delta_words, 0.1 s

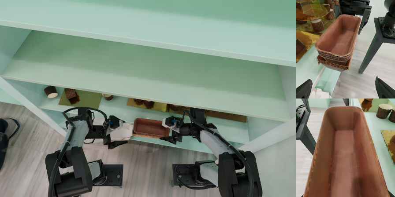R 85 839 283, -87 48 13, 14 -1 99, 75. L -100 806 264, 89 44 14, 16 -1 -99, 92. Camera 917, 1 88 48, 100 -2 0

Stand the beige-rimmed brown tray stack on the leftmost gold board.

R left 6 down 11 near 16 tipnear 3 ccw 1 tipright 1 close 5 L right 0 tipaway 0
